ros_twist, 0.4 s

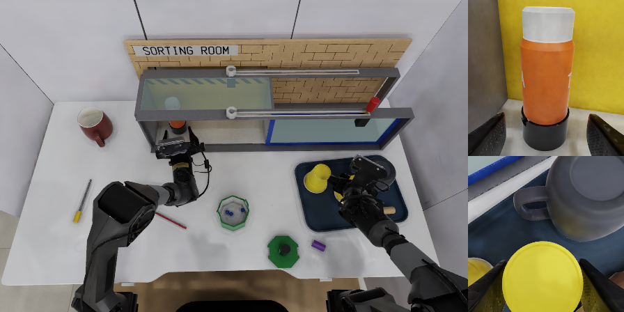R 301 -340 87, 53 -34 -78, -54 -84 1, 52. L 482 168 68, 97 18 -15, 19 -98 2, 65. Camera 2 2 868, 45 -1 -89, 0 -100 1

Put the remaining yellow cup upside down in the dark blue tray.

right_twist: {linear: {x: -0.001, y: -0.001, z: -0.012}, angular: {x: 0.00, y: 0.00, z: 0.00}}
right_gripper: {position: 0.050}
left_twist: {linear: {x: 0.000, y: -0.002, z: 0.000}, angular: {x: 0.00, y: 0.00, z: 0.00}}
left_gripper: {position: 0.066}
